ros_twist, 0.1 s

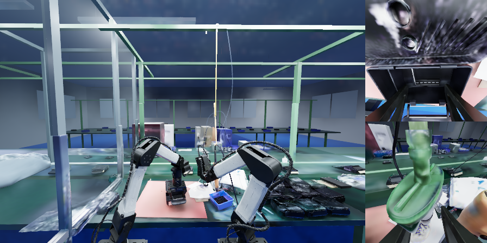R 346 -171 177, 92 -25 -30, -26 -97 2, 49. L 258 34 38, 0 2 -100, 16 -99 -2, 68. Camera -417 4 562, 100 -1 -6, -1 -100 0

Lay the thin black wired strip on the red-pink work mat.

right_twist: {linear: {x: 0.000, y: 0.000, z: 0.000}, angular: {x: 0.00, y: 0.00, z: 0.00}}
right_gripper: {position: 0.050}
left_twist: {linear: {x: 0.004, y: -0.003, z: 0.001}, angular: {x: 0.00, y: 0.00, z: 0.00}}
left_gripper: {position: 0.067}
